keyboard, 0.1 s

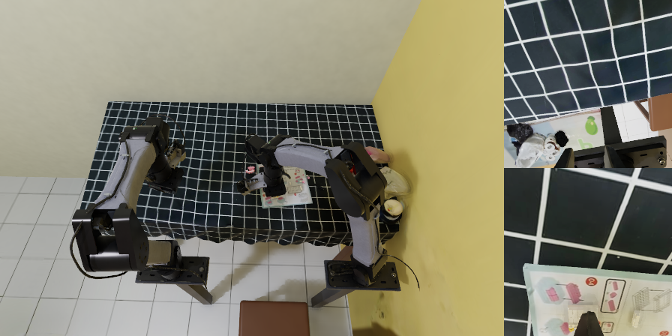R 59 855 431, 1 100 0, -20 1 98, 0. L -251 742 382, 0 100 -1, 96 0 -28, 25. Camera 879, -1 85 52, 100 1 0

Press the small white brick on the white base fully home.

R> d6 f13 s6 k2 l2
